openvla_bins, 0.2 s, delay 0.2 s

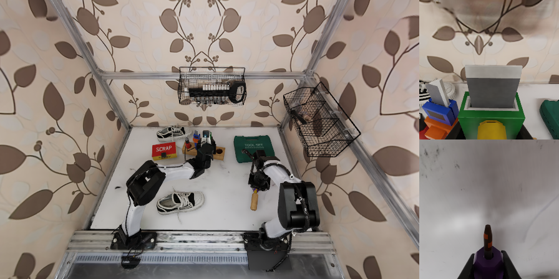R 248 260 888, 2 66 75, 95 22 -21, 26. L -12 -5 934, 6 -67 74, 100 3 -6, 44. Camera 912, -1 -63 -77

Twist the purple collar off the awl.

128 128 128 128 128 128 0 128 133 134 128 128 128 0
